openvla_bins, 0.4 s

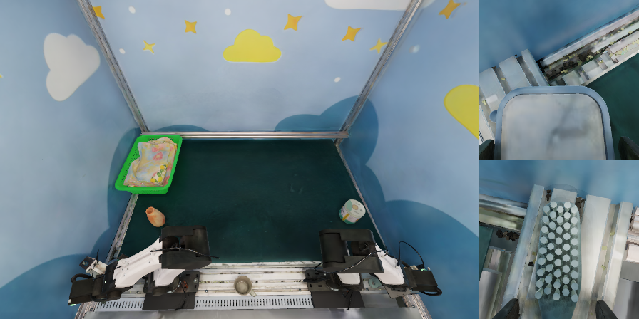R 574 461 746, 49 46 74, 22 76 -61, 59. L -466 423 718, -53 27 80, 48 -68 55, 94. Camera 877, 1 -64 -77

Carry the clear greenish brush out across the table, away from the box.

129 127 128 129 127 128 159 128 128 128 128 128 128 255
